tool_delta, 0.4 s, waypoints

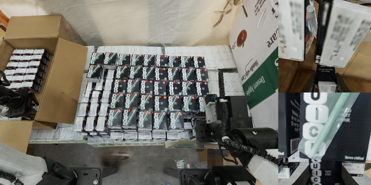R 227 539 116, 1 95 33, 100 -1 0, 47. L -426 577 201, 14 99 1, -21 2 98, 33. Camera 631, -1 90 43, 100 1 0

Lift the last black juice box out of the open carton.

R500500501500500501512 L501501500499500500493
